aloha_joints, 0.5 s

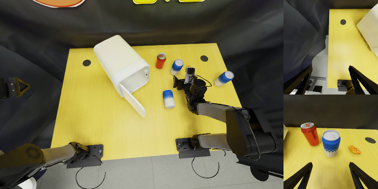R joints 2 90 25 45 -1 -1, 402 -288 90, 93 5 -36, 5 -100 0, 90. L joints 40 89 111 -89 18 36, 272 474 311, 48 2 -87, 2 -100 -2, 92. Camera 58 7 717, 35 -5 -94, -7 -100 3
[0.694, 1.547, 1.946, -1.545, 0.311, 0.621, 1.00, 0.035, 1.577, 0.432, 0.788, -0.011, -0.026, 0.97]

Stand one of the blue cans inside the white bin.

[0.694, 1.547, 1.946, -1.545, 0.311, 0.621, 1.00, 0.036, 1.849, 0.519, 1.036, -0.023, -0.027, 0.98]
